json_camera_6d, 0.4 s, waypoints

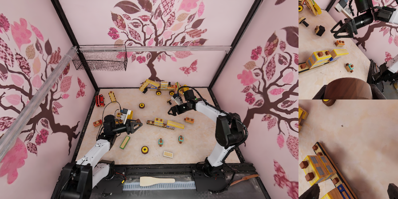R 182 90 923, -57 31 76, 75 -18 64, 86. L -65 153 766, 93 -17 34, 36 8 -93, 51. Camera 887, 0 -63 -77
{"right": {"position": [0.182, 0.090, 0.923], "rotation": [-0.332, -0.935, 0.126, 0.749, -0.180, 0.638], "gripper": 0.086}, "left": {"position": [-0.065, 0.153, 0.766], "rotation": [-0.133, -0.981, -0.138, 0.355, 0.083, -0.931], "gripper": 0.051}}

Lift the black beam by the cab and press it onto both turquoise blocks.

{"right": {"position": [0.103, 0.100, 0.893], "rotation": [0.011, -0.921, 0.391, 0.968, 0.108, 0.225], "gripper": 0.087}, "left": {"position": [-0.065, 0.153, 0.766], "rotation": [-0.133, -0.981, -0.138, 0.355, 0.082, -0.931], "gripper": 0.037}}
